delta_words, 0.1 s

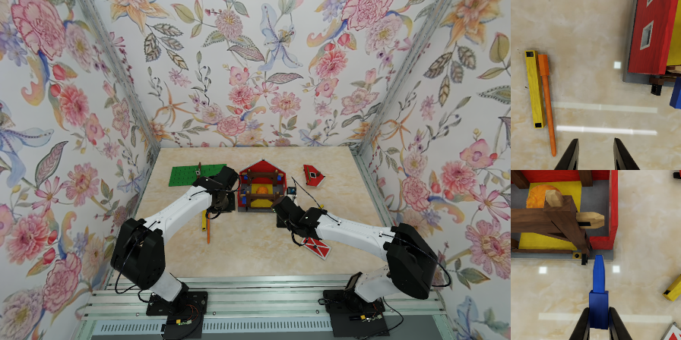R 129 768 419, -7 78 62, 100 8 1, 15. L -119 747 439, 1 95 32, 100 -4 9, 27. Camera 872, 1 76 65, 100 -1 0

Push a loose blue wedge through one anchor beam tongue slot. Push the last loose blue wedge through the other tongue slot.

R left 10 up 6 away 6 tipaway 1 tipleft 2 close 15 L left 24 down 14 near 39 tipnear 5 cw 2 tipright 3 open 3
